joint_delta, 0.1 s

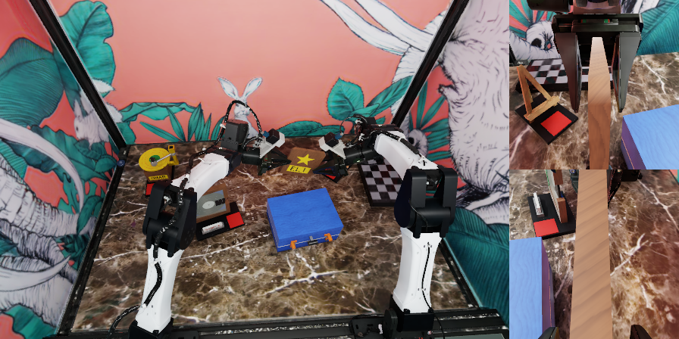R joints -1 126 109 -64 -64 -86, 449 -163 174, 8 90 -44, 100 -6 7, 40. L joints -24 132 109 -10 64 34, 454 -71 197, -4 -97 -23, -100 5 -6, 8. Camera -86 54 827, 63 -3 -78, -6 -100 -1

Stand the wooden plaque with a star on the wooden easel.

R500500500500500499496 L500500500500500500492
